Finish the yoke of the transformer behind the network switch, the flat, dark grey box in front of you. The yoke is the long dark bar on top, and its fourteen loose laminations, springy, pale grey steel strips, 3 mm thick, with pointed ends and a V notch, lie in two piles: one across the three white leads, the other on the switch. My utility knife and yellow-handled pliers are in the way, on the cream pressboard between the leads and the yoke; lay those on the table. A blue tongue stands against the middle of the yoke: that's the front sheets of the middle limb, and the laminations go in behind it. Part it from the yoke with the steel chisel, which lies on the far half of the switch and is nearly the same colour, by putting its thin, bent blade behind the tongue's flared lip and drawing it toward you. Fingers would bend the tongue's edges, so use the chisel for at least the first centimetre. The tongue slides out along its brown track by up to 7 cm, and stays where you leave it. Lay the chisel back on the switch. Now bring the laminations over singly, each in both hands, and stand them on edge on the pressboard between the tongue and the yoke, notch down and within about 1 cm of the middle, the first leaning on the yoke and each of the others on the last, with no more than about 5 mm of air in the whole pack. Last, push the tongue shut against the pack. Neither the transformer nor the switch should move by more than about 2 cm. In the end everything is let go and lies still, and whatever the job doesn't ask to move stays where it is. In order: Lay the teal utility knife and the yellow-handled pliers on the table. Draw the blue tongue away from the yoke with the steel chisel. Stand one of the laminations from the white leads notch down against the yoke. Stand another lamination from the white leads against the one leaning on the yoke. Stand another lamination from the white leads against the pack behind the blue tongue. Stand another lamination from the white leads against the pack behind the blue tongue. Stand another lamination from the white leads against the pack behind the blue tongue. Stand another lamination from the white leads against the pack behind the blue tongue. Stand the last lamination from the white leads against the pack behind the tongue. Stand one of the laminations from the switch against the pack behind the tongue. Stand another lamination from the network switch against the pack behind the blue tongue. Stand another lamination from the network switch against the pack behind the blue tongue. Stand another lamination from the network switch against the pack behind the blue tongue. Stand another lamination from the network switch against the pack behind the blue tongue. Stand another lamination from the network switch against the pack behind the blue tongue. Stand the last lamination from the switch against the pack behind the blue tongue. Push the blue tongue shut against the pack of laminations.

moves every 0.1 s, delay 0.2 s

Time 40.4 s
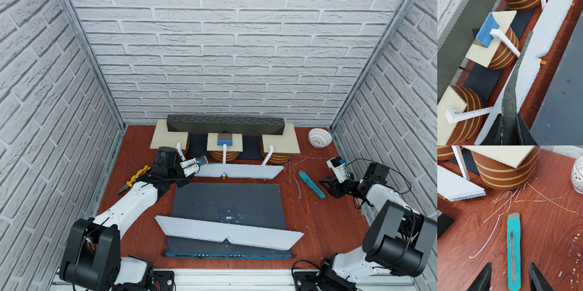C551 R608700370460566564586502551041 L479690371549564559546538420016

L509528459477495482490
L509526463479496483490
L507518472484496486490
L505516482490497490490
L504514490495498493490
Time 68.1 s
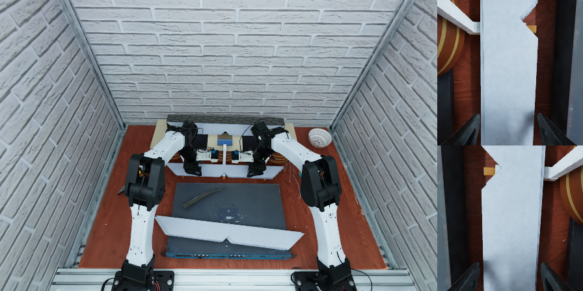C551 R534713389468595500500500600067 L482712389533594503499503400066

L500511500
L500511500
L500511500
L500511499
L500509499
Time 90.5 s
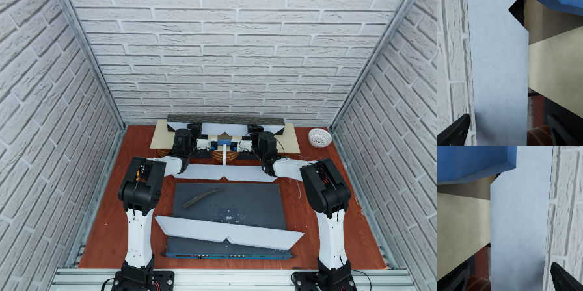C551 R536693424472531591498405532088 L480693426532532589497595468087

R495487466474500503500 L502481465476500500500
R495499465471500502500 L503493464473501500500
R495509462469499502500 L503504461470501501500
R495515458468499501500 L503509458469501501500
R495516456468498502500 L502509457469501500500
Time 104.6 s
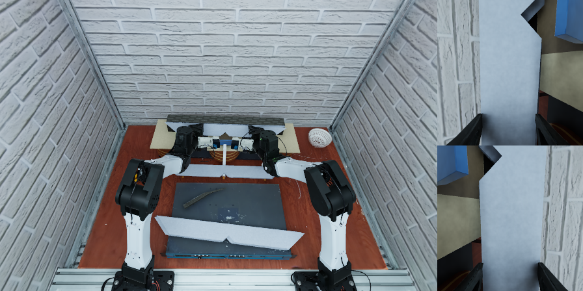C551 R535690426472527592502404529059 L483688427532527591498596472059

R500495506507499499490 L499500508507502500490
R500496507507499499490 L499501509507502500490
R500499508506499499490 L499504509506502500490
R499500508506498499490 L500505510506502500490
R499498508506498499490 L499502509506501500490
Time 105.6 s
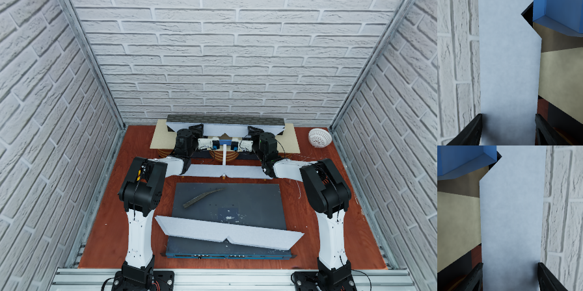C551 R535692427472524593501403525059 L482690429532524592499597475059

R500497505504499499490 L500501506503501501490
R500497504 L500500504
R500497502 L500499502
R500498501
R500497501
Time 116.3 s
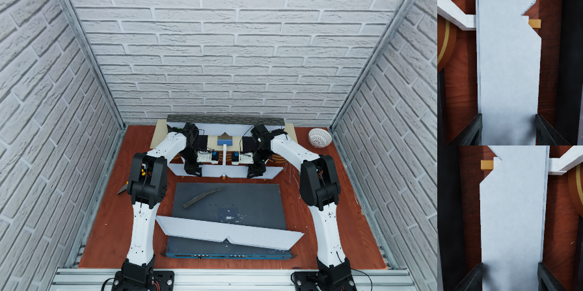C551 R534716388468595499501502600059 L482715389531595499498500400059

R502466488 L499470487
R503476494 L499481493
R503484495 L500489495
R503485495 L500490495
R503485496 L500489495
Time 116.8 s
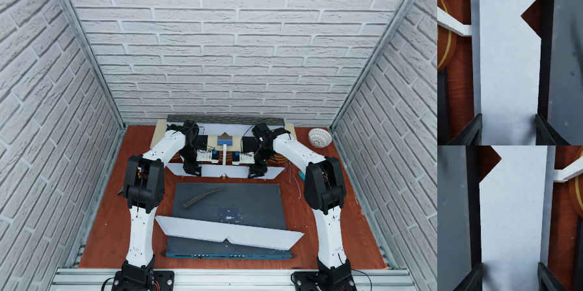C551 R534710384467594499501501600059 L482708385530595500499500400059

R504486497 L501489496
R504487499 L501489498
R503490500 L501492500
R502496501 L501497501
L500501502
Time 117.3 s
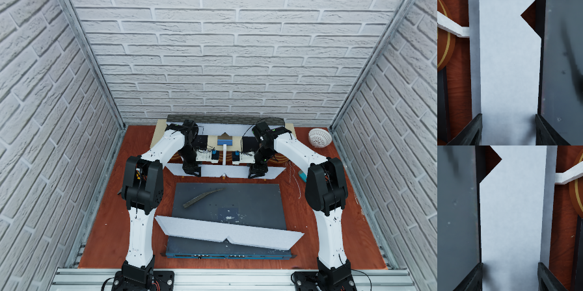C551 R534706383467594499501501600059 L482705384531595500499500400059

R501500502 L500502502
L500502502
R499501502 L500502502
R499502502 L500502502
R499502501 L499502502
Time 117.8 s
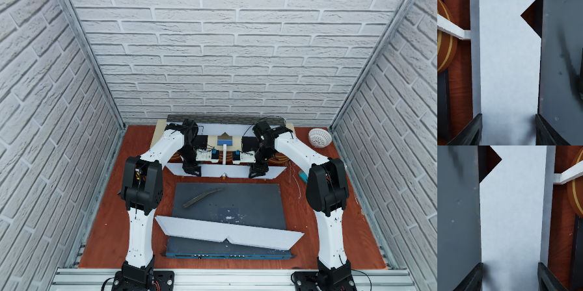C551 R534706383468595499501501600059 L482705384532595500498500400059

R499502501 L499502501
R499502501 L499502501
R499502501 L499502501
R500502501 L499502501
R499490502507501500490 L499491503508500500490
R498478504515501499490 L498479505516501500490
R498471505522502499490 L498469506523501500490
R499463509527502500490 L498460510528501500490
R501464512530502500490 L500463513531501500490
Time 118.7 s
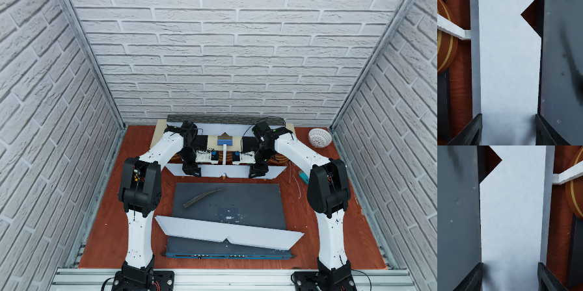C551 R534702382469595510501490600059 L481702383533594510499511401059

R501471513530502500490 L501470514530501501490
R501477513530502499490 L502476515530501501490
R501478515531502499490 L502477516531500502490
R501476516532501499490 L501474517532500502490
R502472517533502499490 L501471518533499501490
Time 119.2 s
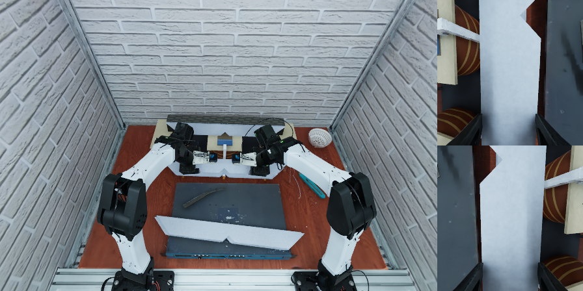C551 R533694381469587538501460592059 L481694383535586538498541409059

R502469518534501499490 L502468520534500501490
R502468519534501499490 L501467520535499501490
R502467519534501499490 L502466521535499501490
R502465520535501499490 L501464521535499501490
R502462521535501499490 L501461523536499501490
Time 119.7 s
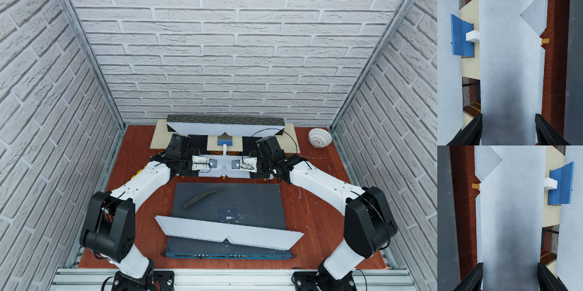C551 R533689383470571564500433575059 L481688384535569563499568426059

R503460522536502499490 L501459524536499501490
R503456526536502499490 L502456527536498501490
R503454528536502499490 L502453530537498501490
R503453537534501499490 L502453539534498501490
R504456544531501499490 L503456546531499501490
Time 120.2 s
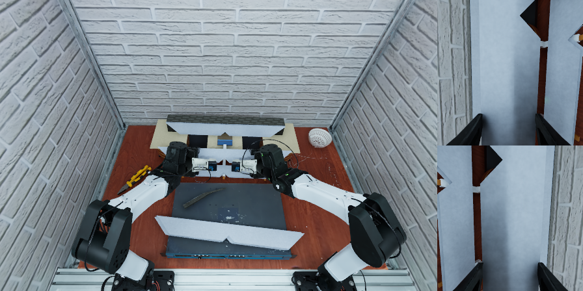C551 R533682388470549582500414552059 L481682390535547581499586450059

R503465545526501500490 L503465547526499501490
R502472549520501500490 L502471550520499501490
R501472550516500501490 L501472552517499501490
R502474552514499501490 L502474554514500501490
R501479537511499501490 L502479539511500501490
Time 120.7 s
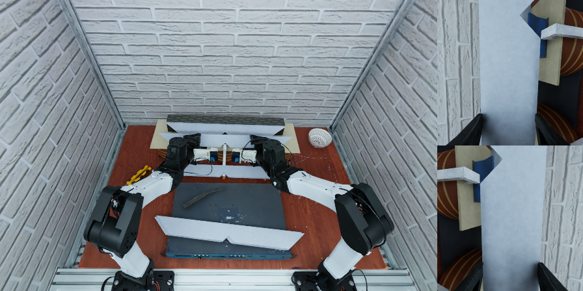C551 R534675406472530591499405531059 L482674407534528590500596470059

R501489535509499501490 L502489537509500501490
R501496537507499501490 L502497539507500501490
R501500543507499501490 L502500545507500501490
R502512534506499501490 L502512536507500501490
R501517523507498501490 L502517524507500501490
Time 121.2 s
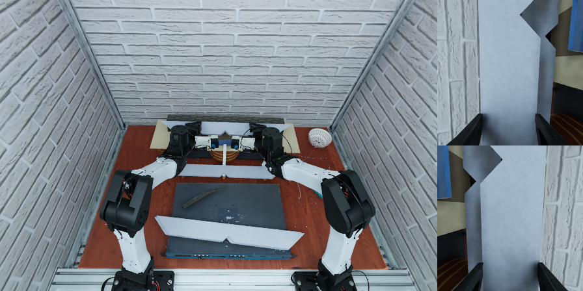C551 R534676419472528592499404528059 L482675421534525591500596473059

R500516514507498501490 L501517516507500501490
R500513512507499501490 L501514514508500501490
R500510509507499501490 L501510511508500501490
R501508508507499501490 L501508510508500501490
R501507507507499501490 L501508508507500501490
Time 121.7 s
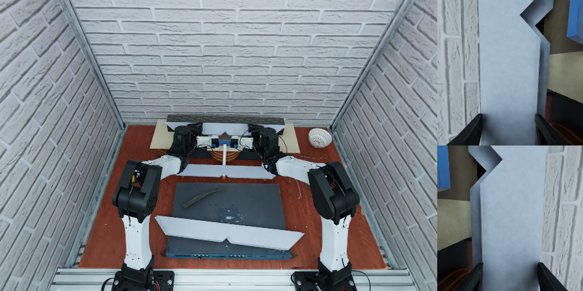C551 R534685424472528592499404529059 L482685426534525591500596473059

R501507505506499501490 L501507507506500501490
R501504504506499501490 L501505506506500501490
R501504504505499501490 L501504507506500501490
R501505505505499501490 L501506507505500501490
R501507506505499501490 L501507508505500501490
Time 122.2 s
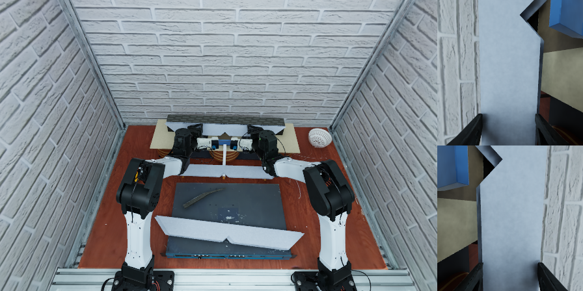C551 R534688426472526592499404527059 L482688427533524591500597475059

R501507506505499501490 L501508508505500501490
R501504505505499501490 L501504508505500501490
R501500504505499501490 L501500507505500501490
R501498503505499501490 L501498506505500501490
R501497503505498501490 L501498506505500501490
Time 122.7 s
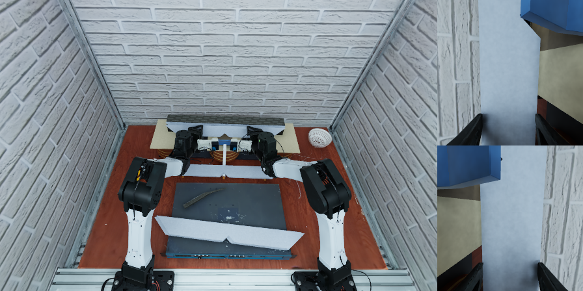C551 R534691427472526592499404527059 L482691428533524591500597475059

R501498503505499501490 L501498506505500501490
R501498503505499501490 L501498506505500501490
R501498503504499501490 L501498505504500501490
R501498501503499501490 L501498504503500501490
R500498500 L501498502
L501499501
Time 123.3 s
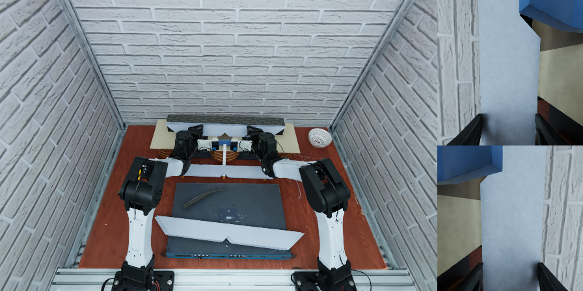C551 R535691427471523593499403524059 L482690429534521592500598478059

R500498500
R500498500
R500498500
R500498500
hold
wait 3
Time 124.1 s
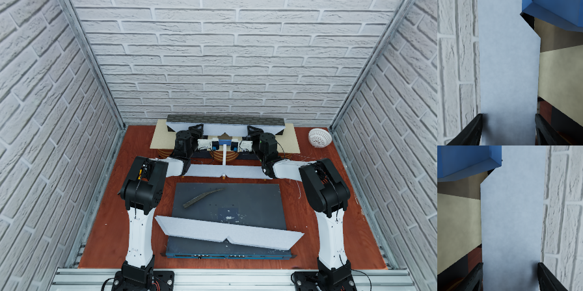C551 R535691427471522593499403523059 L482690429534520592499598479059

hold
R500499500500500500530 L500500500500500500530
R500499500500500500530 L500500500500500500530
R500499500500500500523 L500500500499500499522
R498499499 L500499500499500497500
R497499499 L501498500499500496500
R497500499 L501498500499500496500
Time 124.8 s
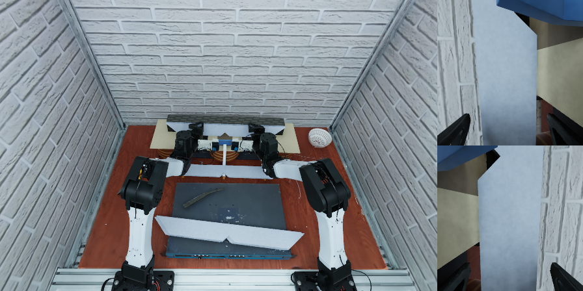C551 R536691428471522593500403523088 L482691429533520592495598480087

R498495486497500500500 L500494486496500496500
R498490472494500500500 L499489472493500497500
R499485465486500501500 L499485463485500498500
R496475465481500502500 L500476462480500499500
R494475468477500503500 L501474465477500499500
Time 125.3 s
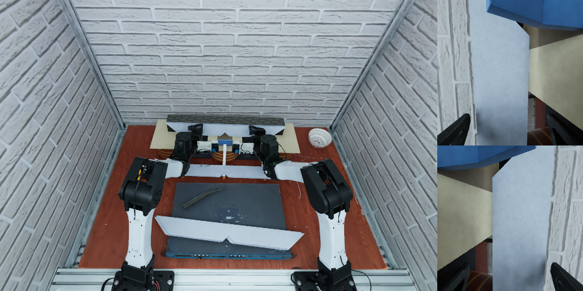C551 R537691421472530591498405531088 L481690424532528590498596471087

R496487468473500502500 L502486464473501500500
R496501467469500501500 L503500463469501501500
R497511463467500501500 L503510460467501501500
R496516460466499501500 L503514456466502501500
R496516458466499501500 L504514454466502500500
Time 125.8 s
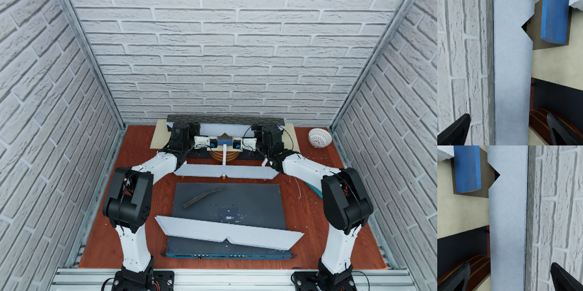C551 R536685412473553580502417556088 L480684415531552580499584446087

R495513457467498502500 L504512453467503500500
R495512457468498502500 L505510452467503499500
R495515456467498502500 L505512452467503499500
R495519456466498502500 L505516451466503499500
R496526459465498502500 L505525453465503499500
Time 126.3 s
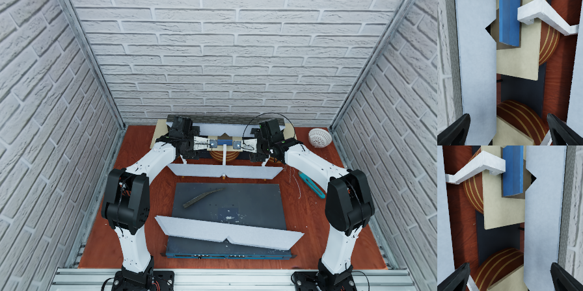C551 R536686402471576558503440580088 L479685405530575559499562421087

R497534460463498501500 L505533454463503499500
R499542464462499500488 L504538458462502499488
R500542467463499501488 L504538462463502499488
R502544475465499501483 L505539469465501499483
R503542480468499502489 L504538474468501498490
